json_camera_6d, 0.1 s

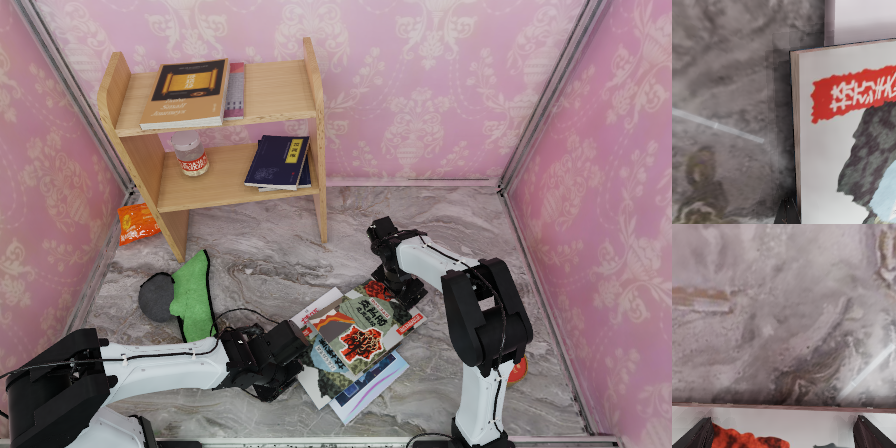R 156 167 963, 17 48 86, 65 61 -46, 75. L -94 330 845, 29 45 84, 78 -63 6, 0. Camera 877, 0 -63 -78
{"right": {"position": [0.156, 0.167, 0.963], "rotation": [0.744, -0.635, 0.208, 0.647, 0.606, -0.464], "gripper": 0.075}, "left": {"position": [-0.094, 0.330, 0.845], "rotation": [-0.556, -0.637, 0.535, 0.777, -0.626, 0.063], "gripper": 0.000}}

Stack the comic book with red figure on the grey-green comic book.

{"right": {"position": [0.137, 0.184, 0.943], "rotation": [0.755, -0.626, 0.195, 0.626, 0.601, -0.496], "gripper": 0.075}, "left": {"position": [-0.094, 0.330, 0.845], "rotation": [-0.556, -0.637, 0.535, 0.777, -0.626, 0.063], "gripper": 0.000}}
